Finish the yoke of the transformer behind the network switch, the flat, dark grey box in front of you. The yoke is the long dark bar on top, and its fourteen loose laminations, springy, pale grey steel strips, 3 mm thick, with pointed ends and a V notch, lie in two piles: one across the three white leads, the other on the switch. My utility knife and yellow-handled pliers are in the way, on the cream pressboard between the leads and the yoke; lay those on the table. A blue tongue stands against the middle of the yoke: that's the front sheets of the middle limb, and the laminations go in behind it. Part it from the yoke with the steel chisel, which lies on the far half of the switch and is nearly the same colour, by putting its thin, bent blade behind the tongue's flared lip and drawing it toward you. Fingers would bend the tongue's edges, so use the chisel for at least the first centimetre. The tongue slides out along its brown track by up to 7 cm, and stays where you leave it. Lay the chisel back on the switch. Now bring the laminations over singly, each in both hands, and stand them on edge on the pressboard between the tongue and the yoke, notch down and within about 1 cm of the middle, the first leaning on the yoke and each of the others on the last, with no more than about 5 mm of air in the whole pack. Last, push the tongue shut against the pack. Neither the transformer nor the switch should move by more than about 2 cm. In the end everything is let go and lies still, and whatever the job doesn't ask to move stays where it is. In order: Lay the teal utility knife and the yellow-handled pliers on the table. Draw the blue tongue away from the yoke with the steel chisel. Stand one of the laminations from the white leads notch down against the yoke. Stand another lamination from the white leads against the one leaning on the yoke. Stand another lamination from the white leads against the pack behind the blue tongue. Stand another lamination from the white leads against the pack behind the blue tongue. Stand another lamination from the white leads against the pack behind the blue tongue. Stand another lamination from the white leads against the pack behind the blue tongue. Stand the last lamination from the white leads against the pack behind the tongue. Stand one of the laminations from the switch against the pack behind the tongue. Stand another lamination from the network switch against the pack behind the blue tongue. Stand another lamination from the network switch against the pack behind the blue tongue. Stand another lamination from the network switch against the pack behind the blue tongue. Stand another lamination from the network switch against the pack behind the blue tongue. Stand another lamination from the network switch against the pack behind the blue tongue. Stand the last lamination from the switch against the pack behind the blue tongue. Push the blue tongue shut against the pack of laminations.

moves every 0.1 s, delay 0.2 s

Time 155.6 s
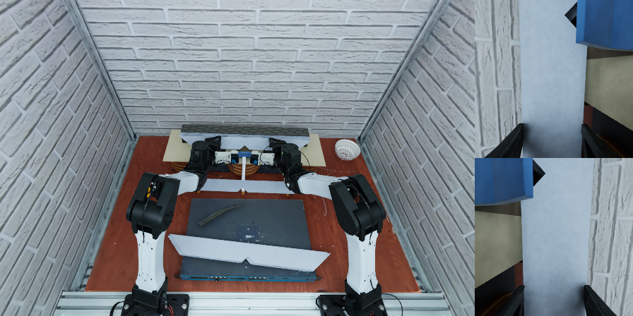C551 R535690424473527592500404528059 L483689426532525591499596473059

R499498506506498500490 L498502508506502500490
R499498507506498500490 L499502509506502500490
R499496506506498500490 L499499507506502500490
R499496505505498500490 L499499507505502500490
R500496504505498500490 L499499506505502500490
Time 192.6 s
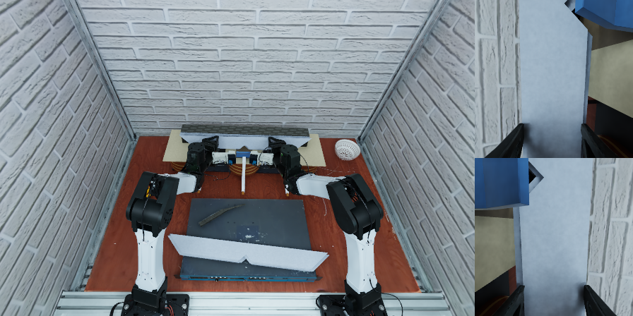C551 R534689425473523594499403523059 L481689426534521592501597477059

R500506502 L496505502503500503490
R499506501 L497505502503500502490
R500505500 L497505501
R500503499 L498504500
R500503499 L499504499
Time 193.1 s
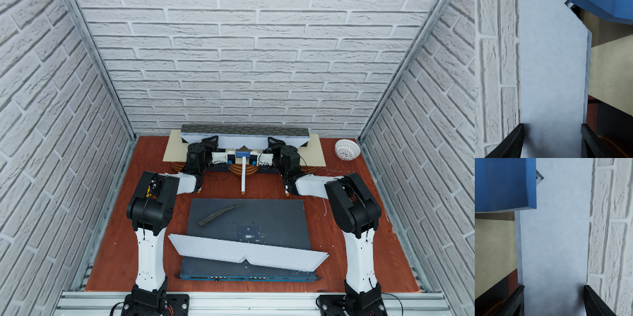C551 R534690425472520594500402521059 L480689427534519592500598479059

R500503499 L499504499
R500503500 L499504499
R500503499 L499503499
R500502499 L499503500
R501502500 L499503500
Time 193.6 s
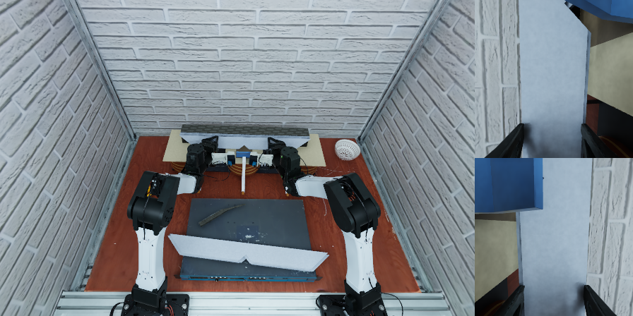C551 R534690425472519594500402520059 L480689427534519592500598480059

L499502500
L499502500
L499502500
L499502500
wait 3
R500501500499500500530 L499501500499499501530
R500500500499500500530 L500501500500500501530
R500499500500500500523 L500500500499499499522
R500495501 L500499500498499496500
R500493501 L499499500498499496500
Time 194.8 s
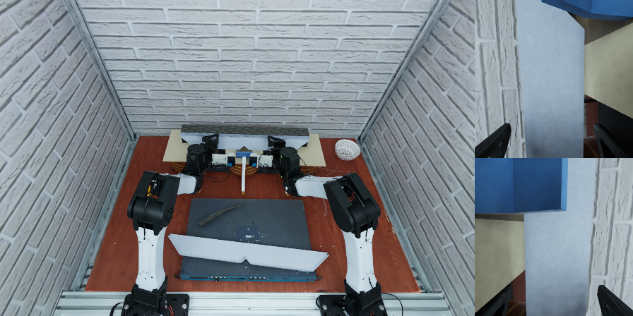C551 R534692425471523593499403523087 L480690426534519592495598481087

R500493501 L499499500498499496500
R500489487500500501500 L499494487496499496500
R500484474497500501500 L499489473494499497500
R501481467489500502500 L499484465487499498500
R498471467484501503500 L501472467483500498500
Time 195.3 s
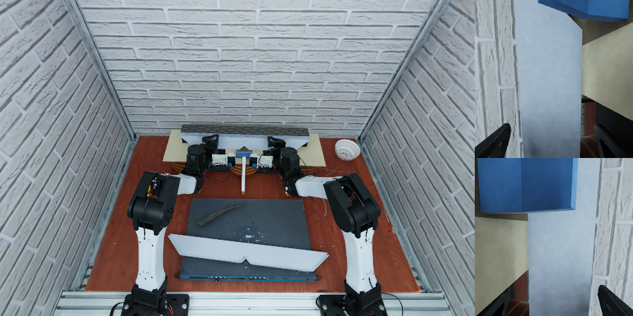C551 R535694423472526592498403526088 L479693424533524591497597476087

R495469466480501504500 L503462470482500498500
R496479463475501503500 L505468467478501498500
R497492457473501503500 L505479460476501499500
R499501450472501502500 L504488452475501499500
R499505454476501501500 L504493455479502499500
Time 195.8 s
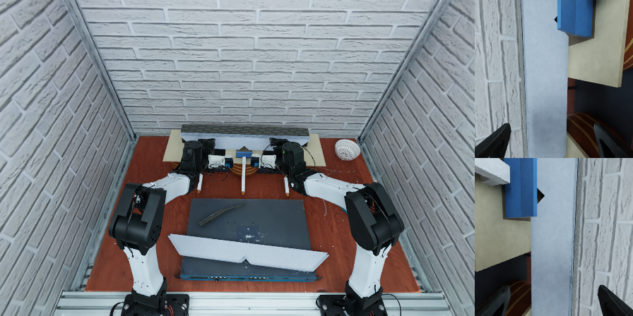C551 R534684411471543586500411545088 L477686412531545584498589454087

R498504452478501501500 L504493454482502499500
R497502450480501502500 L504492453484502498500
R497499446481501503500 L505491448484502498500
R498496458486501503500 L506490459488502498500
R500499456486501502500 L505494457487502498500
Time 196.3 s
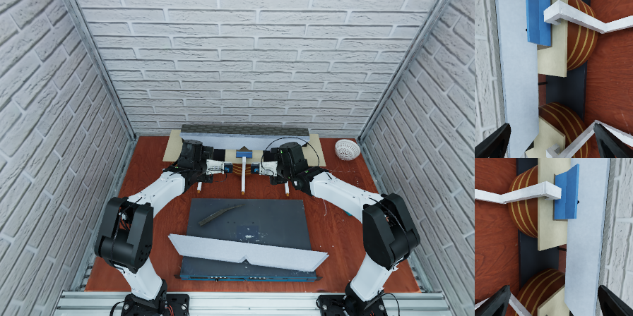C551 R533686395472564572500425566088 L477686396530564571497575433087

R501506453483501501500 L504497454485502498500
R500508445480501501500 L504497447484502498500
R500505455484501501500 L505493457488502497500
R501504453484501501500 L505494455488502497500
R502505451483501501500 L504497452486502497500
